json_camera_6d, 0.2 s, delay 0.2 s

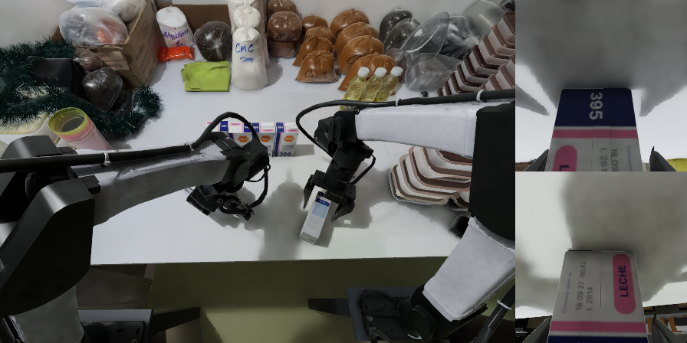R 158 99 547, -23 82 52, 89 39 -22, 69. L -137 56 575, -44 23 86, -49 74 -45, 70. Camera 563, 0 -51 -86
{"right": {"position": [0.158, 0.099, 0.547], "rotation": [0.382, -0.410, 0.828, 0.894, 0.390, -0.219], "gripper": 0.069}, "left": {"position": [-0.137, 0.056, 0.575], "rotation": [0.749, 0.626, 0.217, -0.491, 0.744, -0.453], "gripper": 0.070}}

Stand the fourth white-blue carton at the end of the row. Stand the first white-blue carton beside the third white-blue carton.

{"right": {"position": [0.158, 0.099, 0.547], "rotation": [0.382, -0.410, 0.828, 0.894, 0.390, -0.219], "gripper": 0.047}, "left": {"position": [-0.137, 0.056, 0.575], "rotation": [0.749, 0.626, 0.217, -0.490, 0.745, -0.453], "gripper": 0.046}}
